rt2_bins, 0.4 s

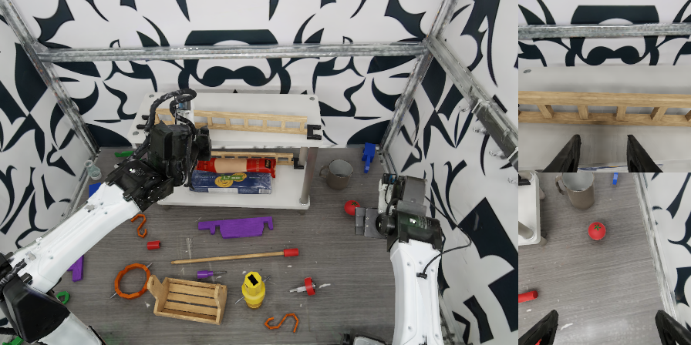R 278 -379 219, 55 -14 -82, -16 -99 5, 92. L 440 68 385, 96 -8 -27, -8 -100 1, 44. Camera -110 -83 889, 63 0 -77, -1 -100 -1

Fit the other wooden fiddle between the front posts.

0 128 128 128 128 128 128 3 133 120 125 129 129 126 139
